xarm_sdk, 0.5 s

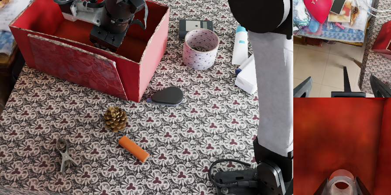R 353 -18 42, 28 30 -91, 91 -39 15, 40. L 270 356 302, 48 1 -88, 1 -100 -1, 92. Camera -170 -71 555, 58 -5 -82, -9 -100 0
right.set_servo_cartesian([352.8, -17.9, 42.3, 170.9, -22.6, 70.2])
right.set_gripper_position(366)
left.set_servo_cartesian([270.0, 356.1, 301.6, -179.3, -28.4, 0.2])
left.set_gripper_position(850)

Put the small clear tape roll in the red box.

right.set_servo_cartesian([355.8, -23.1, 15.1, 172.1, -22.6, 65.1])
right.set_gripper_position(515)
left.set_servo_cartesian([270.0, 356.1, 301.8, -179.3, -28.4, 0.2])
